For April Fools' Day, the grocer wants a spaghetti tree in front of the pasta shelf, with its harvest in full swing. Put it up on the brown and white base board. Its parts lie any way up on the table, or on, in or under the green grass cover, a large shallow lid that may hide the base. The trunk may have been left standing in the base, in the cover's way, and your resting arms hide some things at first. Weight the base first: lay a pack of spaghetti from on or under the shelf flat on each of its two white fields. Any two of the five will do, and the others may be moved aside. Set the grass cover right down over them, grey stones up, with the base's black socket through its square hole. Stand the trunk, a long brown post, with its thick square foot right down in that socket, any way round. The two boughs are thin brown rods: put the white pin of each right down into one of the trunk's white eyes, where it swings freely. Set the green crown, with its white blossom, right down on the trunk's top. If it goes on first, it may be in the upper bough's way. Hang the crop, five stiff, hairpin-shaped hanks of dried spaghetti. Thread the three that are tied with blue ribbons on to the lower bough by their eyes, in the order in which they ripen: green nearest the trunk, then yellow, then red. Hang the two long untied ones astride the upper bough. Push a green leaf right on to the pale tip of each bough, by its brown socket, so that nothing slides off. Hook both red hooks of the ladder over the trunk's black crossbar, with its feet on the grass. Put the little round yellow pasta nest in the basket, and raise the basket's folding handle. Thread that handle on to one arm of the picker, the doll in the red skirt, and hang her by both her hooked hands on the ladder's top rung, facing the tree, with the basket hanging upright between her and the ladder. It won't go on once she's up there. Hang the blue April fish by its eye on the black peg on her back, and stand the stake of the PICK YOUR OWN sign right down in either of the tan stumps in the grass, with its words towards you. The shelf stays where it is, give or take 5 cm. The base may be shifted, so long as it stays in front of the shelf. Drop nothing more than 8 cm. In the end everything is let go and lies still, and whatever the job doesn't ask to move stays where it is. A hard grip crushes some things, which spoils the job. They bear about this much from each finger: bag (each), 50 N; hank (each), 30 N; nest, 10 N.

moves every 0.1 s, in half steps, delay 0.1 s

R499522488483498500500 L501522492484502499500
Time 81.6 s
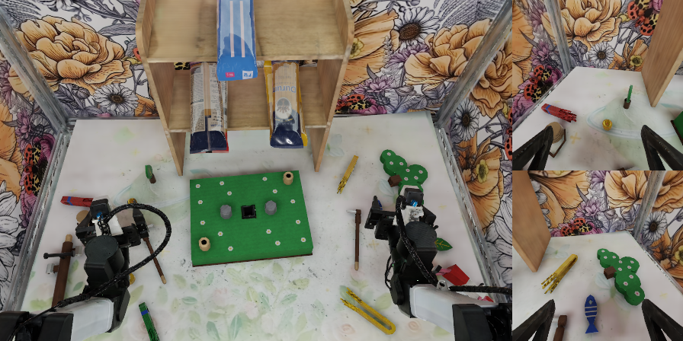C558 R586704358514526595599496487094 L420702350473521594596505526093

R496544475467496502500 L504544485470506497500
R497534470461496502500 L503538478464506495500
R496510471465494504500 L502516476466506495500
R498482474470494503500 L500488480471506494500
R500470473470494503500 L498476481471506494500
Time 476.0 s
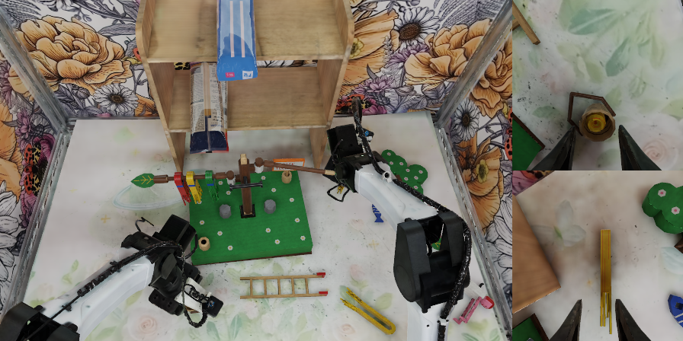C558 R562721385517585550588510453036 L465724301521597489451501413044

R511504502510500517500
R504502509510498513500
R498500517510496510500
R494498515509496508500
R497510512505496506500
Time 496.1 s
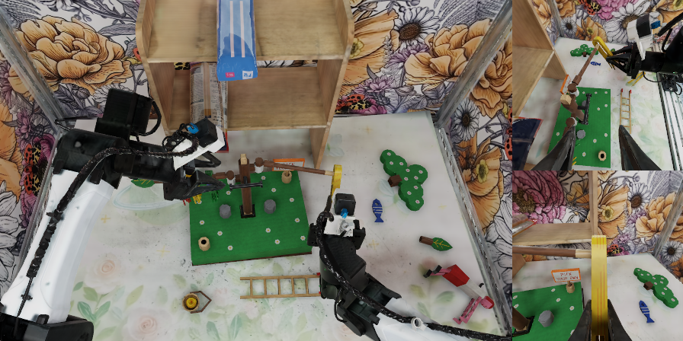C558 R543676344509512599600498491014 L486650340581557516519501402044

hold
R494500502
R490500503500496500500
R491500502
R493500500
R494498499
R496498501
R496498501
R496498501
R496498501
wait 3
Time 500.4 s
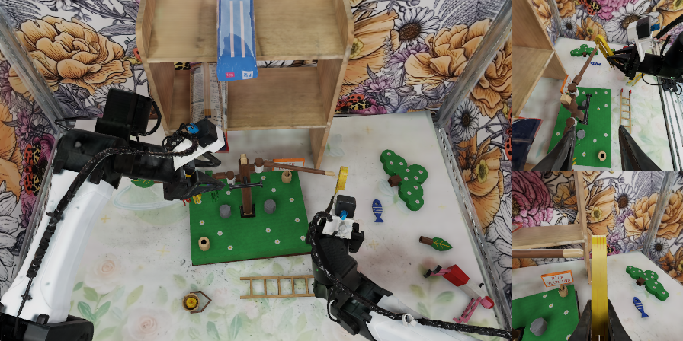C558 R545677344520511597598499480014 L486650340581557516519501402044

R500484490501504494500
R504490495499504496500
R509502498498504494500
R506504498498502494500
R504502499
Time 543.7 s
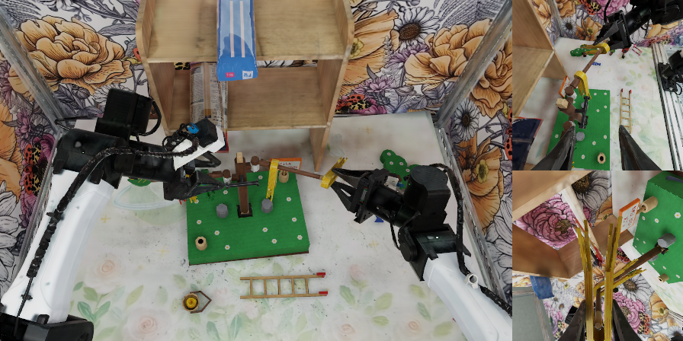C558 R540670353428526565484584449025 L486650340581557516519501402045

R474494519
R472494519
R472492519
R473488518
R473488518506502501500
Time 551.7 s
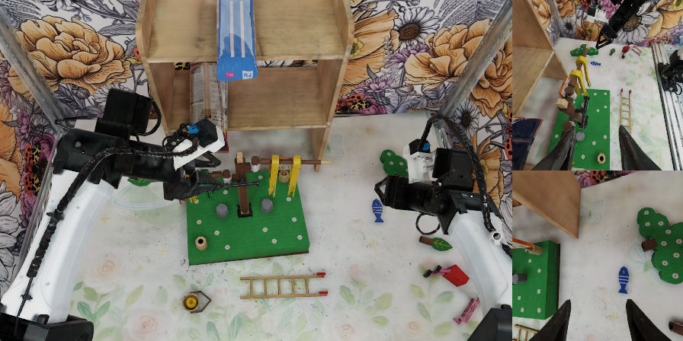C558 R578694360473576560596529506059 L486650340581557516519501402045

R506510495
R505508494
R504506495
hold
hold
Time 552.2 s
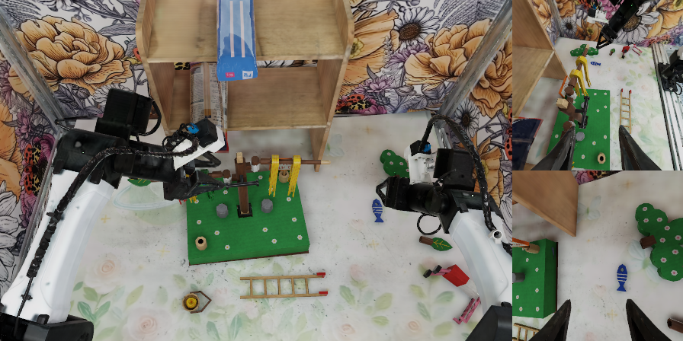C558 R579696359474577558596529505059 L486650340581557516519501402045

R513512498499490488500
R529520496496480475500
R542528493494472465500
R547530490491468462500
R545530484490462460500
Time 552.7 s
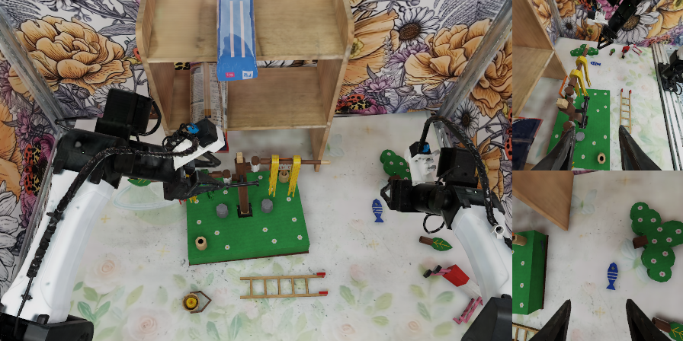C558 R584698359477581554597519512059 L486650340581557516519501402045

R544532479488460461500
R543532478487458462500
R544532475485456464500
R542530473484454465500
R543530470483454468500
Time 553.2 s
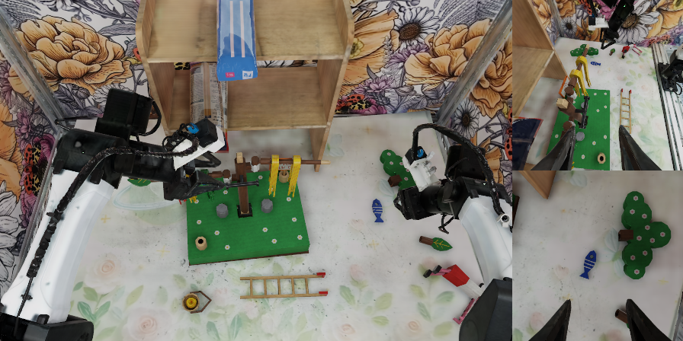C558 R593704357485588545594499534059 L486650340581557516519501402045

R540530467482454469500
R539530466480452470500
R538530464480452473500
R538528464476450475500
R537528460476450478500
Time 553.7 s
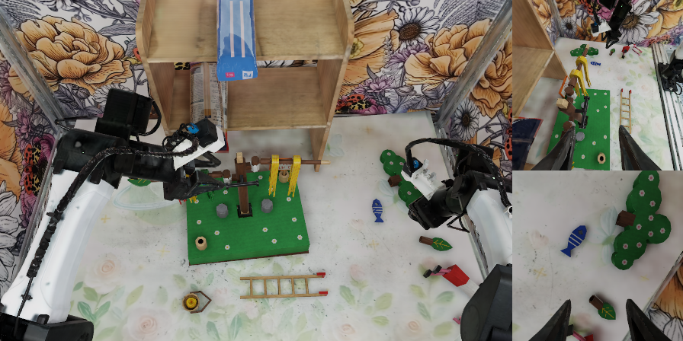C558 R601708353492594533580487558059 L486650340581557516519501402045

R536528458474450479500
R532528453474448482500
R531526452472448483500
R531524452472448486500
R530524450470448487500
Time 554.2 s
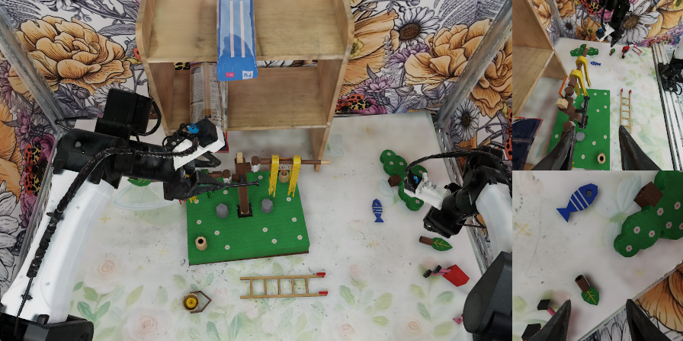C558 R609712348496598521558485580059 L486650340581557516519501402045

R518520457477460492500
R514518459476464495500
R513516460478468497500
R514516462478472497500
R506514465482480499500
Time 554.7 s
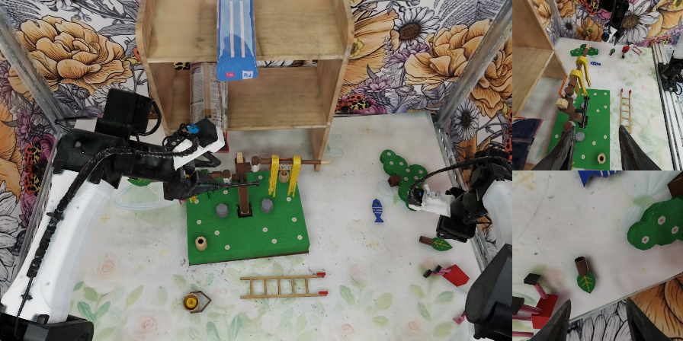C558 R615714345499599512538489592059 L486650340581557516519501402045

R503512468482482499500
R504510469483484500500
R509512468480484500500
R506514468481486502500
R503514470484488502500
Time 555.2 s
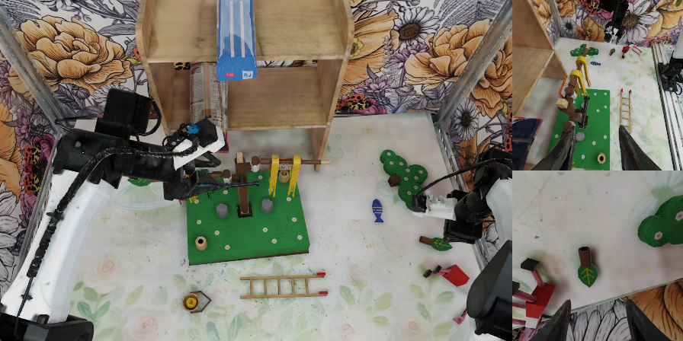C558 R617715343501600507528493596059 L486650340581557516519501402045

R502514473485492504500
R499512476487494502500
R498512477487496502500
R492510476488498504500
R490508477488498504500
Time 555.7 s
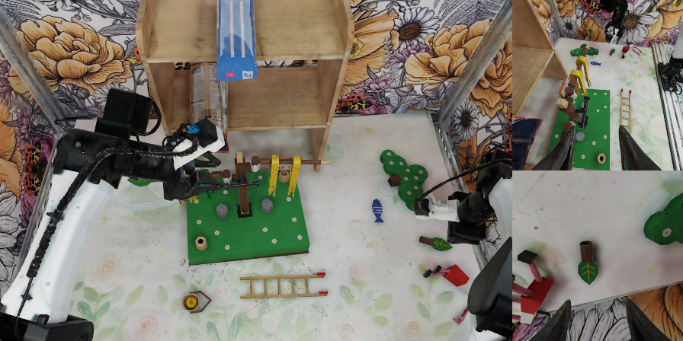C558 R619716342501600505524495597059 L486650340581557516519501402045

R490508477488500504500
R490508477488500504500
R492508479490500503500
R494506485494500502500
R496504491
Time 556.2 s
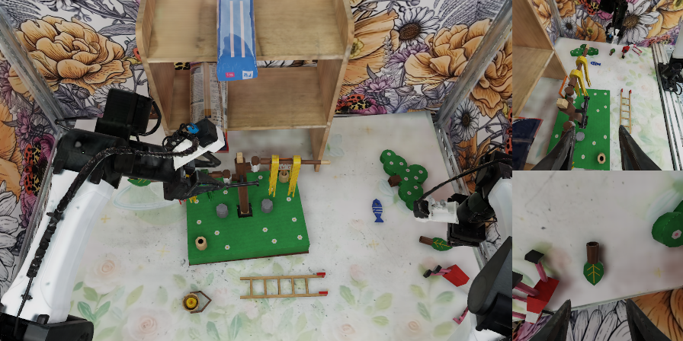C558 R618717341500600502523498597059 L486650340581557516519501402045

R497504492
R498504494
R498504494
R498502497
hold
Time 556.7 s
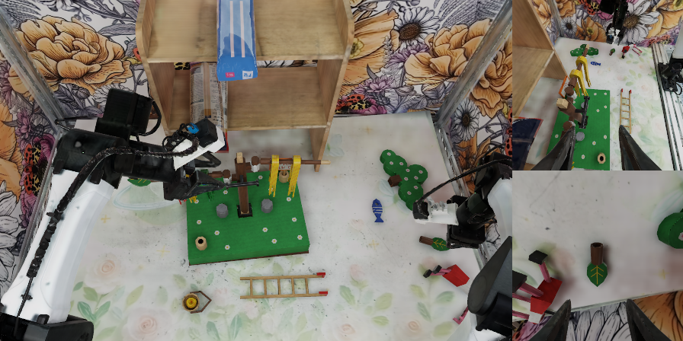C558 R618717339499600500523500597059 L486650340581557516519501402045

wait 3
R501496502
R501496502
R501496502
R501496502
R501496502
R505516514506500498500
R508536524512498499500
R508534524512498499500
R506540518510500500500
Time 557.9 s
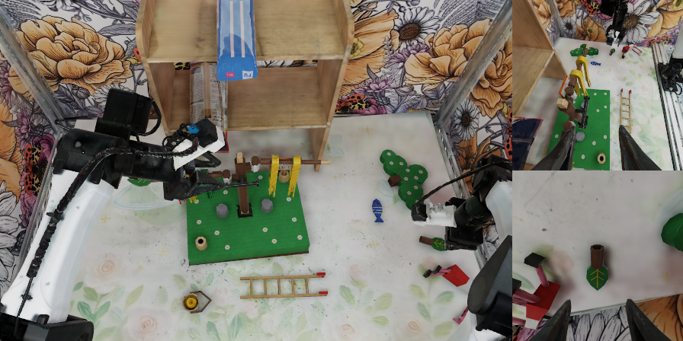C558 R618720340500600501523499597059 L486650340581557516519501402045

R504542512506500501500
R502542506
R502540506
R500538507500502503500
R501540504
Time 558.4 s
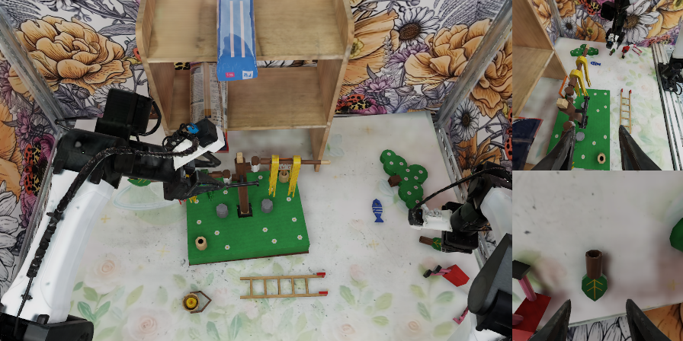C558 R619725340501600504523496597059 L486650340581557516519501402045

R501534504
R498530501
R496528498496502505500
R496530495495502504500
R495530494494502505500
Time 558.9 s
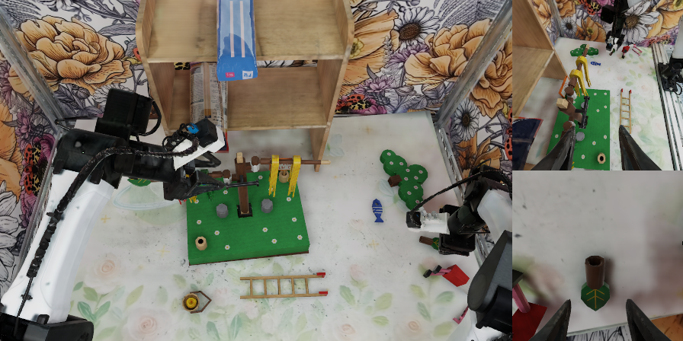C558 R619729340501600503523497597059 L486650340581557516519501402045

R495528494494502505500
R496522498
R497520500498502504495
R497518500498502504495
R497518500498502504494
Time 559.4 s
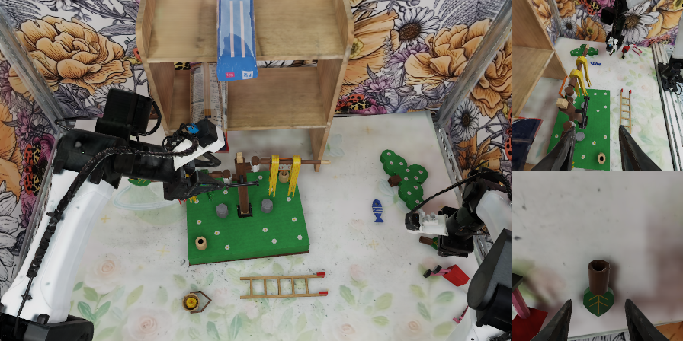C558 R618730339500600502523498597056 L486650340581557516519501402045

R498516501498502504494
R498514501498502504494
R498508501500500503494
R500502503501500502494
R500498503503500500494
